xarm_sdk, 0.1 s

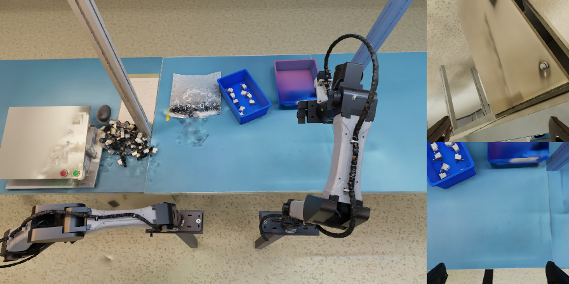R 274 -249 307, 47 0 -88, 2 -100 1, 93. L 20 596 -35, 66 -27 -70, 67 64 38, 93. Camera -169 42 958, 47 3 -88, 2 -100 -2
right.set_servo_cartesian([274.5, -249.3, 307.2, 179.6, -28.1, 1.2])
right.set_gripper_position(850)
left.set_servo_cartesian([19.8, 596.3, -34.5, 151.9, 37.1, 116.1])
left.set_gripper_position(850)

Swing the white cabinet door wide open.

left.set_servo_cartesian([49.5, 615.4, -86.5, 163.1, 49.5, 138.3])
